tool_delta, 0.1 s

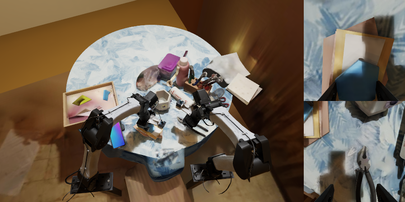R 173 839 416, -33 92 23, 59 1 80, 65. L -39 903 408, 18 98 -9, -43 0 -90, 58. Camera 942, -2 84 54, 100 2 0

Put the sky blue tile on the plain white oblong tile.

R500500500500500500501 L501500504501500503458
